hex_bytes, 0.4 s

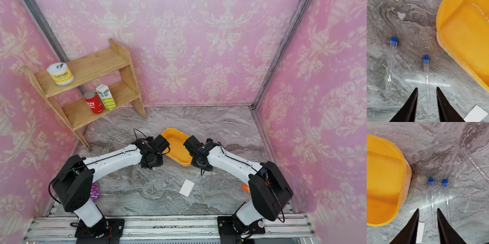R 97 793 377, 10 95 31, 94 1 -35, 33. L -154 801 391, -4 95 32, 99 -1 16, 35. Camera 870, 0 77 64, 100 0 0

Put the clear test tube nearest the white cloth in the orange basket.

7F77FF8047FE7F0803A5E8017FF7F78057FC803A44
